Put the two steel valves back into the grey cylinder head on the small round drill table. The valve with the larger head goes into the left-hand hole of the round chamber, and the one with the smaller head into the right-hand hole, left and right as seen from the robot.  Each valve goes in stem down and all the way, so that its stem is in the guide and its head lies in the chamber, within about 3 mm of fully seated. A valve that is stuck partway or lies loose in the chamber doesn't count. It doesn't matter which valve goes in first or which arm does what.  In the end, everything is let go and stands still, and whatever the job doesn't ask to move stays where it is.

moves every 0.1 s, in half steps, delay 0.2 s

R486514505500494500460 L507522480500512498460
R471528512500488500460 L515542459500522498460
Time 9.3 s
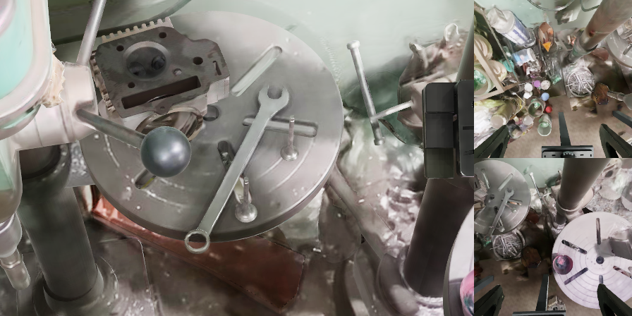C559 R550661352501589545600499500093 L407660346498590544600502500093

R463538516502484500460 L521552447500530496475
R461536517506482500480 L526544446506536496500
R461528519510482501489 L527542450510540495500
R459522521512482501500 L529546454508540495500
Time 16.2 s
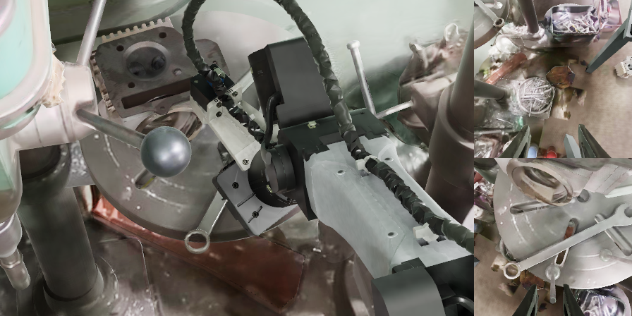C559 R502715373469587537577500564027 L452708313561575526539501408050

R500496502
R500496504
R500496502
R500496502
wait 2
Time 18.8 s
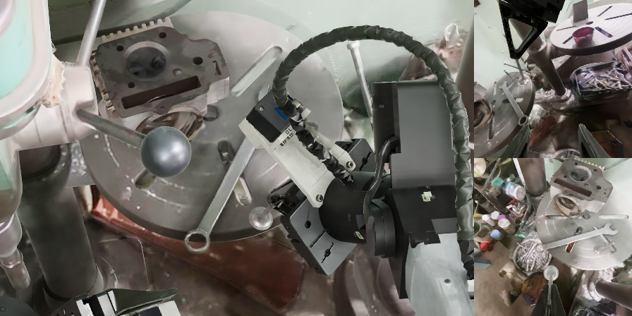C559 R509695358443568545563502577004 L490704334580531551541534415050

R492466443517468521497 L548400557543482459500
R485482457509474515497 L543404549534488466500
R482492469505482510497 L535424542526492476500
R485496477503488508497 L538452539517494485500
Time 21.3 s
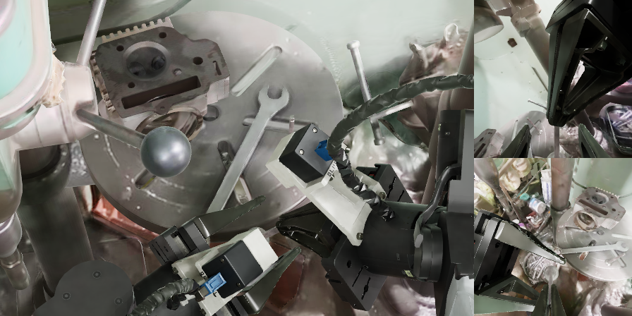C559 R510689349427555540549501587004 L509693351578502562556542429050

hold
hold
hold
hold
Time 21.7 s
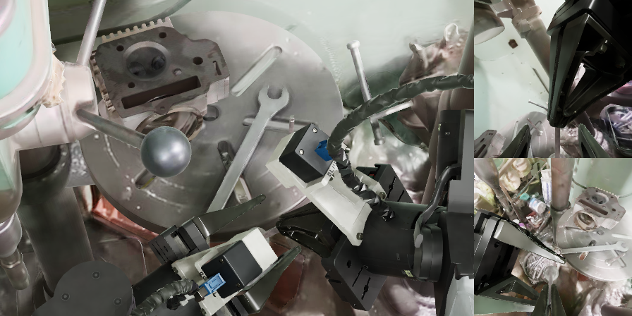C559 R510689349427555540549501587004 L509693351578501562556542429050

L502506498498500500460
L502512498498500500460
L502510498498500500469
L500504500500500500489
hold
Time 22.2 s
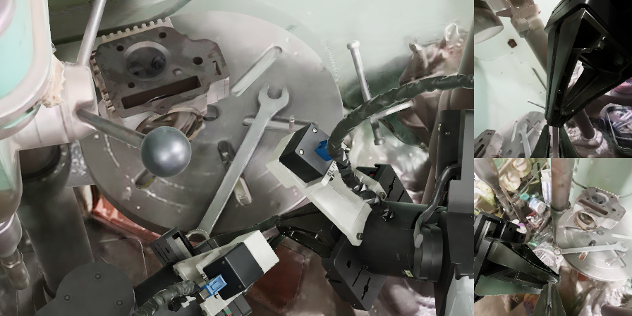C559 R510689349427555540549501587004 L509694351578502562556542429008

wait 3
R500500500500500500540
R500500500500500500540
R500500500500500500540
R500500500500500500540
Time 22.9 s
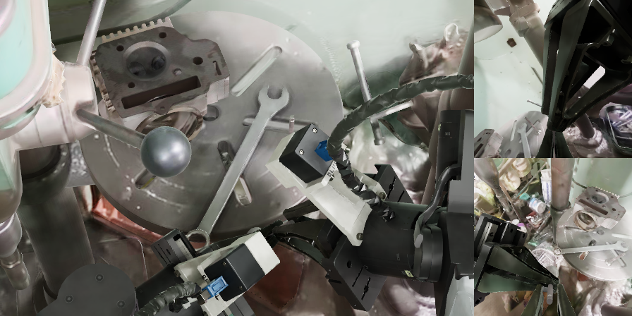C559 R510689349427555540549501587029 L510694351578502562556542429004

R500500500500500500540
R498500500500498500523
R496500498498498500507 L500494498
L500494498
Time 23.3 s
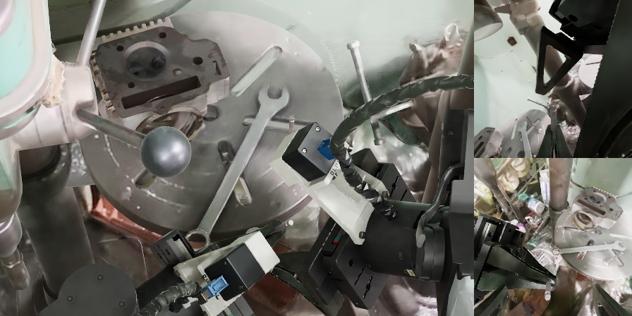C559 R510689349427555541550501587086 L509694351578503563556542429004

L500494498
L500494498
L500494498
R521486483510496499500 L500494498
R542472471522494497500 L500494498
